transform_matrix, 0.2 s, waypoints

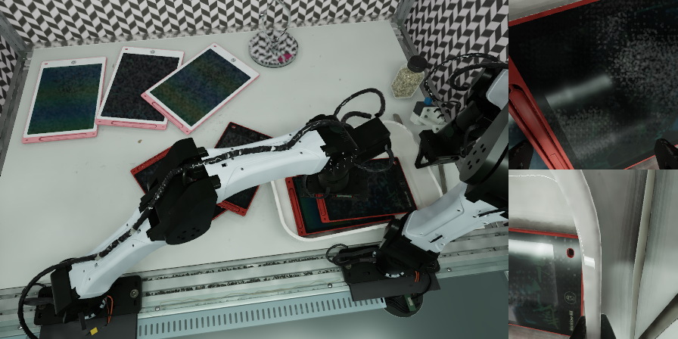R 191 -426 61, -1 18 -98, 7 -98 -18, 8. L 153 -221 36, 1 -23 -97, -26 -94 22, 88. Camera -109 -5 704, 46 -6 -89, -13 -99 0
right matrix: 0.998 0.065 -0.012 0.191 0.066 -0.982 0.177 -0.426 -0.001 -0.178 -0.984 0.061; gripper: 0.008
left matrix: 0.965 -0.260 0.010 0.153 -0.251 -0.940 -0.230 -0.221 0.069 0.219 -0.973 0.036; gripper: 0.088

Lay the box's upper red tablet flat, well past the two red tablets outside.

right matrix: 0.998 -0.031 -0.046 0.182 -0.019 -0.967 0.253 -0.411 -0.052 -0.252 -0.966 0.052; gripper: 0.000
left matrix: 0.944 -0.304 0.130 0.149 -0.236 -0.895 -0.379 -0.252 0.232 0.327 -0.916 0.073
